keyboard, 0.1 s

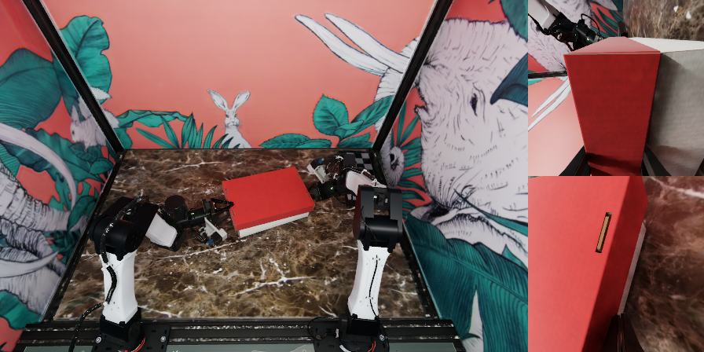R 169 821 595, -66 70 27, 70 45 55, 0. L -112 784 506, 93 7 36, -8 100 3, 43. Camera 870, 0 77 64, 100 0 0

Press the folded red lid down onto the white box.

R> r1 L> x43
